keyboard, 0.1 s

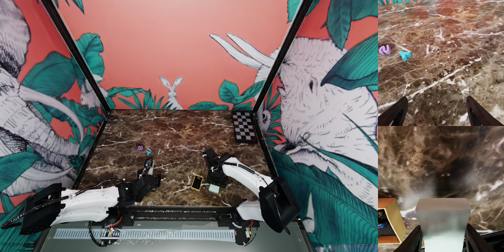R 149 825 283, 3 100 -4, 95 -4 -32, 50. L -184 803 345, 17 52 83, 97 3 -22, 77. Camera 874, 1 77 64, 100 -1 0

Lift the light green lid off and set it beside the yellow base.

R> a1 f2 w1 x4 L> d6 s4 x1
